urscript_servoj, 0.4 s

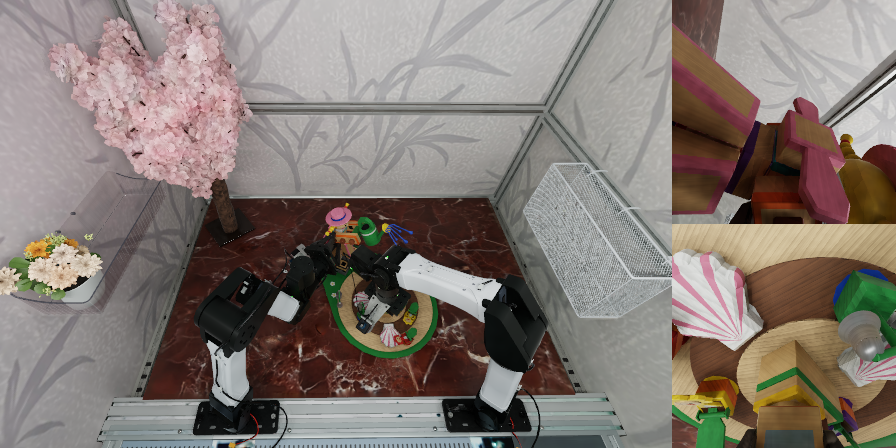R joints 47 105 81 -66 12 -93, 255 -81 84, 16 -14 -98, 65 76 -1, 31. L joints -31 108 39 70 -2 -117, 424 64 152, 88 -47 1, 21 40 89, 31. Camera -128 68 882, 64 -1 -77, -1 -100 0
servoj([0.8234, 1.8284, 1.4117, -1.1507, 0.2128, -1.6159]) # right
rq_move(170) # right
servoj([-0.5375, 1.8886, 0.6728, 1.2250, -0.0434, -2.0342]) # left
rq_move(171) # left

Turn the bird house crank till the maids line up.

servoj([0.7710, 1.7917, 1.3272, -1.1440, 0.2458, -1.6596]) # right
rq_move(255) # right
rq_move(254) # left
